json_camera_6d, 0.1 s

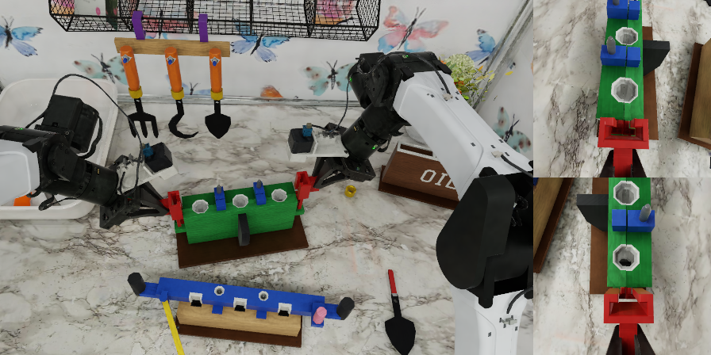R 93 4 704, -53 59 61, -21 -79 58, 11. L -180 48 669, 64 33 69, 23 78 -58, 12. Camera 698, 6 -59 -80
{"right": {"position": [0.093, 0.004, 0.704], "rotation": [-0.825, -0.179, -0.536, -0.207, -0.786, 0.582], "gripper": 0.011}, "left": {"position": [-0.180, 0.048, 0.669], "rotation": [0.732, -0.531, -0.427, 0.228, 0.781, -0.581], "gripper": 0.012}}

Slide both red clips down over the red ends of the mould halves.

{"right": {"position": [0.093, 0.004, 0.703], "rotation": [-0.825, -0.178, -0.536, -0.206, -0.789, 0.579], "gripper": 0.000}, "left": {"position": [-0.180, 0.051, 0.671], "rotation": [0.732, -0.539, -0.417, 0.230, 0.771, -0.594], "gripper": 0.000}}
